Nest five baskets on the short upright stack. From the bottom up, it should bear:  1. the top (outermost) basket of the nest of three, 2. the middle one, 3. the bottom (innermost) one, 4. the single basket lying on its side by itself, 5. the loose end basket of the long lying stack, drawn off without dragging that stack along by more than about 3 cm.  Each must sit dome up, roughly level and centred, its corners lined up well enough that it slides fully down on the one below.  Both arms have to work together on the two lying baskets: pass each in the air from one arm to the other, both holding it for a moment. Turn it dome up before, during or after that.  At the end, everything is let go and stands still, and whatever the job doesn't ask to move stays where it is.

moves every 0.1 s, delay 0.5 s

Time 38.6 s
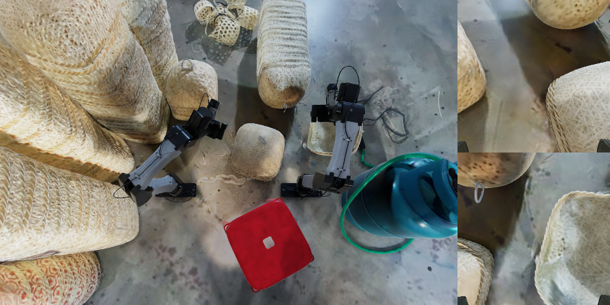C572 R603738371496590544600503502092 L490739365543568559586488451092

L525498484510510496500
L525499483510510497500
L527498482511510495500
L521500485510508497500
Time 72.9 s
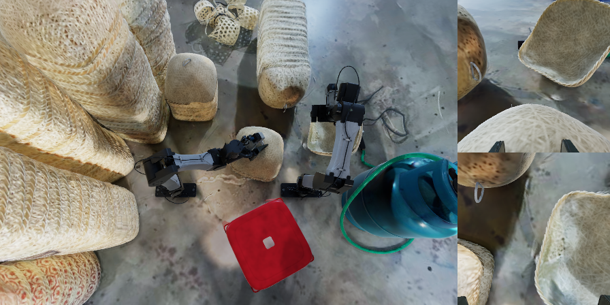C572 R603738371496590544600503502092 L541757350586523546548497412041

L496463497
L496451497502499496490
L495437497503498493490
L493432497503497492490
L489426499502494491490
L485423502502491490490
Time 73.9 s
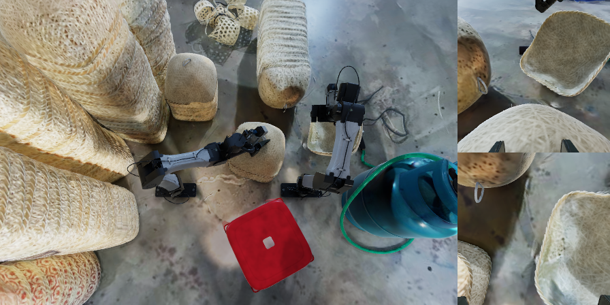C572 R603738371496590544600503502092 L541741350585527546548498413041

L460434525502474489490
L457438528502472489490
L456443529502471489490
L456451531501470491490
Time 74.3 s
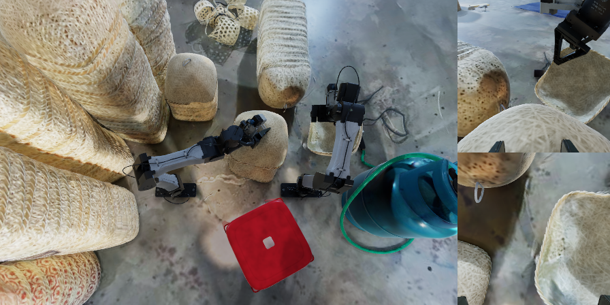C572 R603738371496590544600503502092 L537719354580519556558497419041

L456460532500470493490
L455463531500470493490
L453464529501470492490
L452464527501470492490
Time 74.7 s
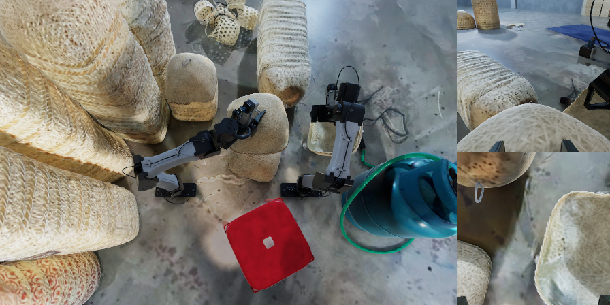C572 R603738371496590544600503502092 L528697360567508574574493433041

L451468525501470492490
L451470524500471492490
L451474522500471493490
L450475520500471493490
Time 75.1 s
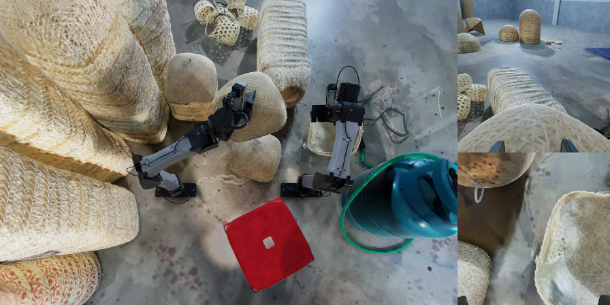C572 R603738371496590544600503502092 L516681369545502589589488455041

L451480518500472494490
L452484517499473494490
L464492512499479496490
L465495513499479497490
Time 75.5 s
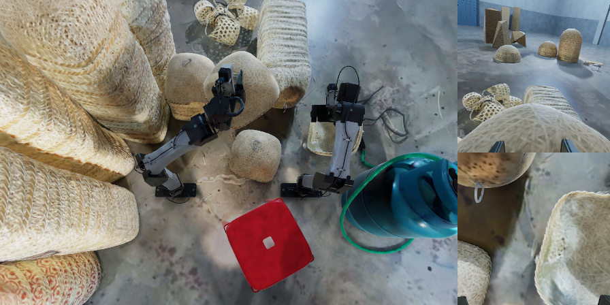C572 R603738371496590544600503502092 L504669377519496598596480481041

L463497516498479497490
L468498513498482498490
L469503515498482498490
L468506519498481498490
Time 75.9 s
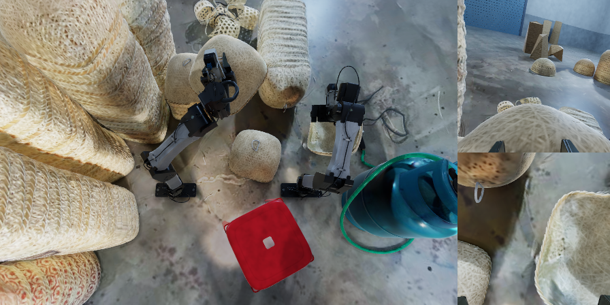C572 R603738371496590544600503502092 L490661384492494599596473506041

L469509520498482499490
L472515523496484500490
L474518525496485500490
L473520528496485499490
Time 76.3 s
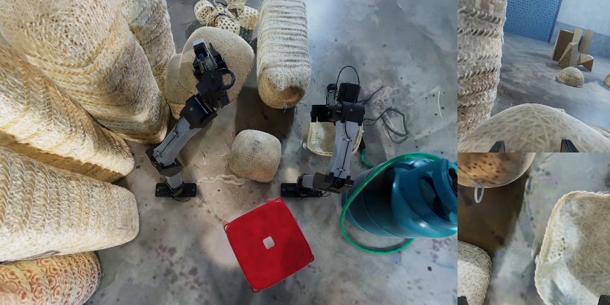C572 R603738371496590544600503502092 L481658389474495596593471523041

L482517520497489499490
L485519519497492499490
L485522520497492500490
L482526526495492500490
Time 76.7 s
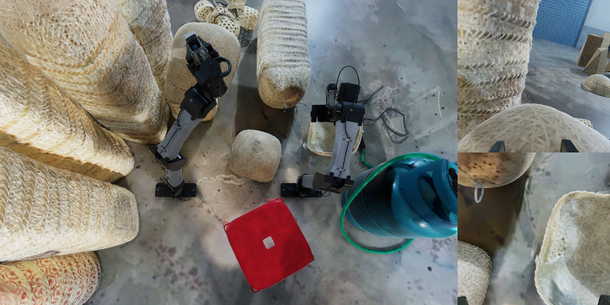C572 R603738371496590544600503502092 L471660397456497590586472542041

L490525522495494501490
L495529524494496501490
L495530524494497501490
L493533525493497501490
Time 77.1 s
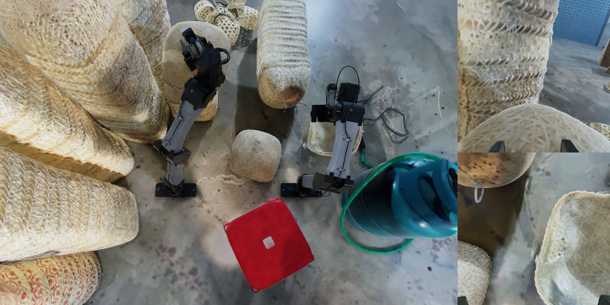C572 R603738371496590544600503502092 L464666405446500584581474552041

L495540528492498501490
L499545529490499501490
L500541525491499501490
L500543523491499500490
